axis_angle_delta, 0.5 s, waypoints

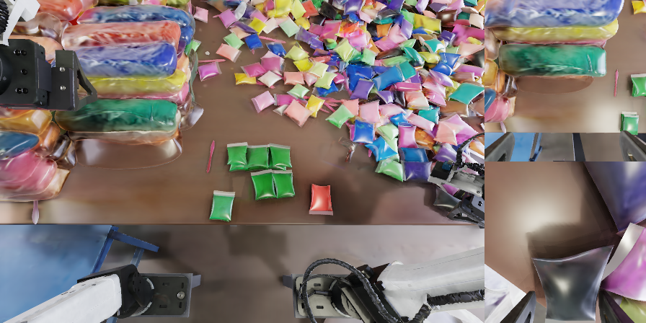R 188 -517 19, -1 2 -100, 78 -63 -2, 57. L 273 264 309, 47 2 -88, 0 -100 -2, 94. Camera 53 -1 552, 43 0 -90, 0 -100 0

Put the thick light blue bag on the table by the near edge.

right position: 0.3 0.0 3.8; rotation: -0.17 0.93 -0.33 0.7; gripper: 5.7
left position: 0.0 0.0 0.0
